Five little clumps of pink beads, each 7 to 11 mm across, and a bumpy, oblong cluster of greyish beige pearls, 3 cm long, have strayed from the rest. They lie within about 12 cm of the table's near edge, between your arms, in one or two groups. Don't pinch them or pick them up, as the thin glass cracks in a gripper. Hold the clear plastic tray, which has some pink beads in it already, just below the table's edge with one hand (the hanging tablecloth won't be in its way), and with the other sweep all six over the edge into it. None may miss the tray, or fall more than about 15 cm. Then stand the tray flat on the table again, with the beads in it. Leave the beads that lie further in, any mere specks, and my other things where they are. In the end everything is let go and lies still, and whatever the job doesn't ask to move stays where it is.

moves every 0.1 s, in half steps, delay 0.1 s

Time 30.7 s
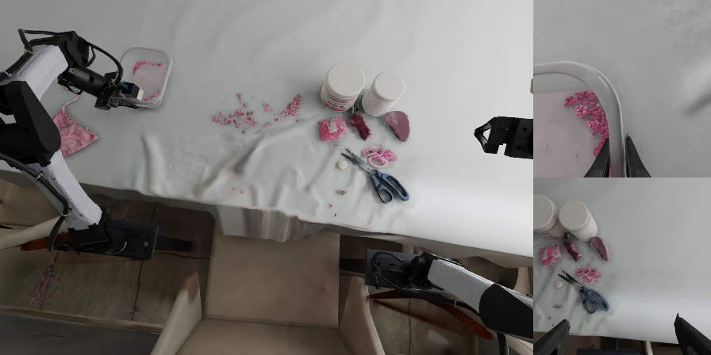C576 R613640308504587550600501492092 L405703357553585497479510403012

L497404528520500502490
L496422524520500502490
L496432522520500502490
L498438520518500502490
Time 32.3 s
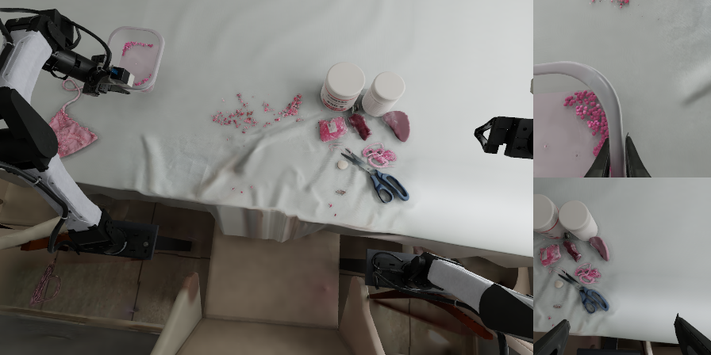C576 R613640308504587550600501492092 L404690361552585504478517404012

L500504500
L502504500
L502504500
L500504500
L500504500
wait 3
L500504500
L500504500
L507504491
L513504485
L530504459
L547500441
L557486428500496500490
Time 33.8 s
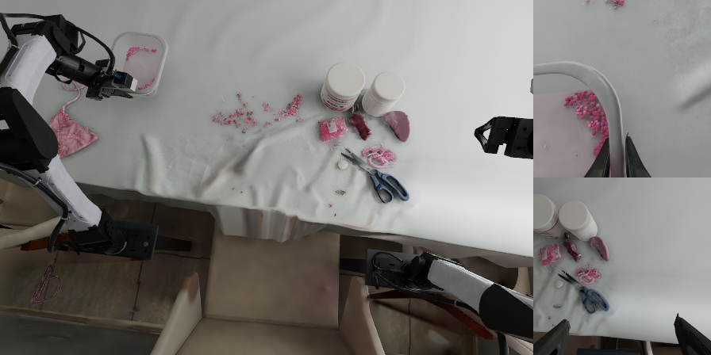C576 R613640308504587550600501492092 L407693358552585501477515404012

L559478428502494502490
L557482426500492500490
L557488426498492500490
L555494424498492500490
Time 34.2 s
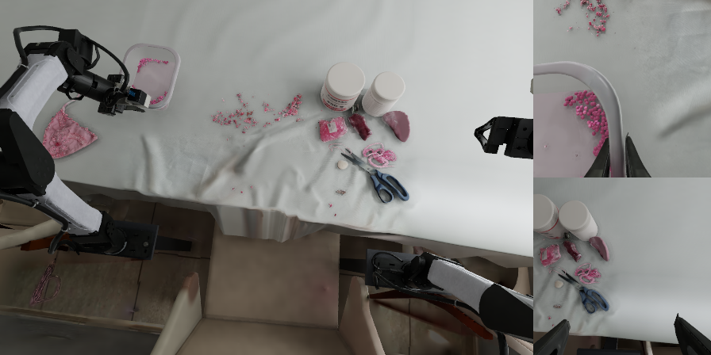C576 R613640308504587550600501492092 L417691347552585503477517404012

L555494424498492500490
L539494442498492500490
L537496444496492502490
L540500440498492502490
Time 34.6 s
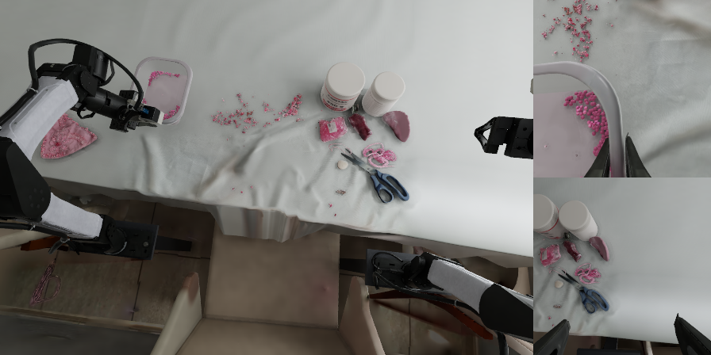C576 R613640308504587550600501492092 L425690336553585503477517404012

L549500427496492502490
L533500445498492504490
L531500447498490504490
L535506442498488504490
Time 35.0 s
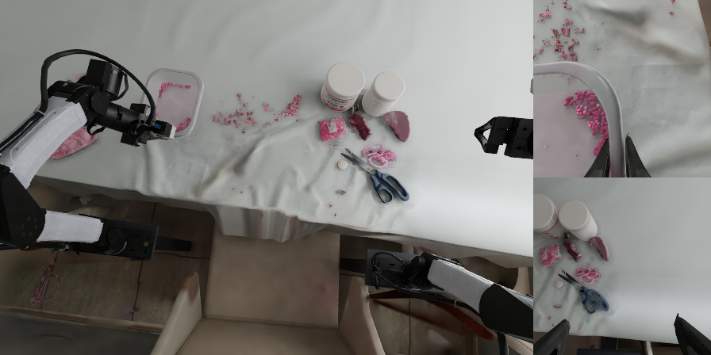C576 R613640308504587550600501492092 L433690327553585503477518404012

L543506430496490504490
L529504447496488504490
L527506449497488506490
L531510445499488506490
